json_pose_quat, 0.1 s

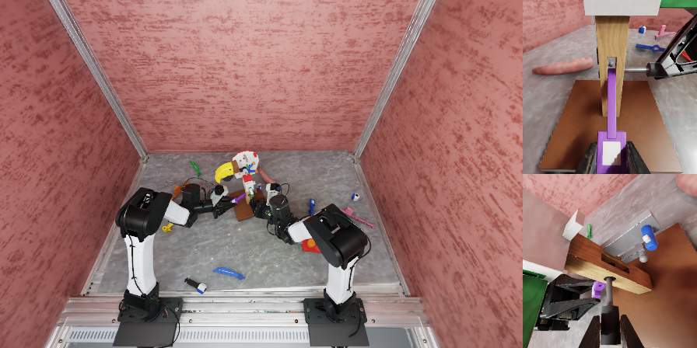R 377 -28 90, 67 64 -37, 24 -66 -71, 14. L 405 67 52, 35 -89 -29, -93 -36 0, 23. Camera -124 -60 889, 64 0 -77, 0 -100 0
{"right": {"position": [0.377, -0.028, 0.090], "rotation": [0.409, -0.827, 0.042, -0.383], "gripper": 0.014}, "left": {"position": [0.405, 0.067, 0.052], "rotation": [0.336, 0.661, -0.454, 0.494], "gripper": 0.023}}

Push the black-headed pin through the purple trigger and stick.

{"right": {"position": [0.376, -0.028, 0.090], "rotation": [0.410, -0.827, 0.043, -0.383], "gripper": 0.000}, "left": {"position": [0.408, 0.060, 0.054], "rotation": [0.339, 0.657, -0.457, 0.494], "gripper": 0.000}}
